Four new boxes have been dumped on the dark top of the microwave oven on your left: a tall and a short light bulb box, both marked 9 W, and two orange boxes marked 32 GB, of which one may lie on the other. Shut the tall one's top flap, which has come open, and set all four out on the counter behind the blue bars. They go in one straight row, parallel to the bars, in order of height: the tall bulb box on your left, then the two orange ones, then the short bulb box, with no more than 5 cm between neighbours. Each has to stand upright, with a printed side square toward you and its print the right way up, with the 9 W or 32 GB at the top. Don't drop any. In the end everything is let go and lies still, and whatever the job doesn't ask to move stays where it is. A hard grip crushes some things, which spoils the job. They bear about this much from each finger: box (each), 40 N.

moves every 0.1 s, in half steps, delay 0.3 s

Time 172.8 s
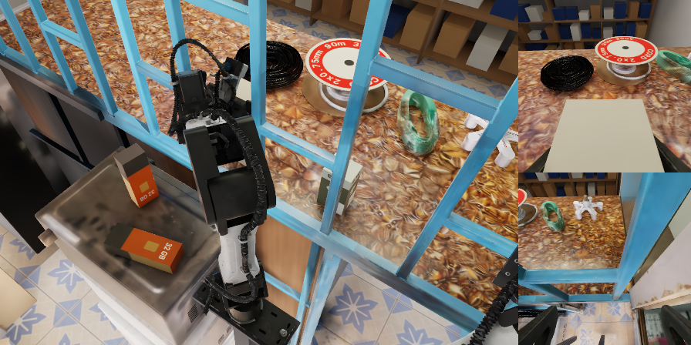C551 R600630310547557568583499444094 L489656428552533579584499445080

hold
L497500486497504500500
L494498472494506500500
L485490455497504500500
L477480444497500500500
L481472448
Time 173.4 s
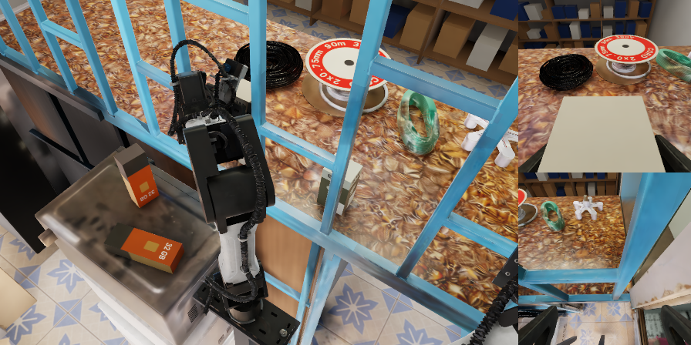C551 R600630310547557568583499444094 L489657428552534578583498445087

L487482448500500497500
L491500452494500494500
L490510453493498493500
L492506459493500493500
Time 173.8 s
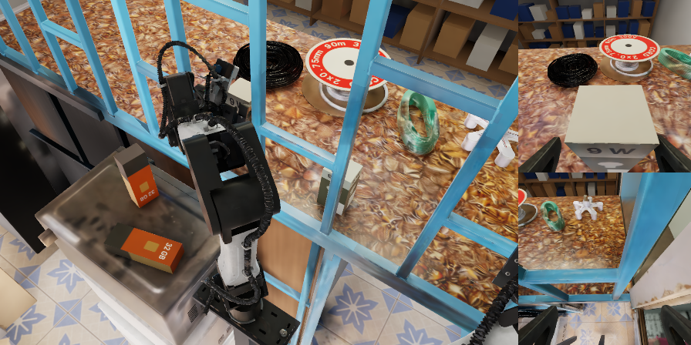C551 R600630310547557568583499444094 L484654423550533580585500447087

L498502462494500494500
L498500465494500494500
L500500463496500496500
L498502465496500496500
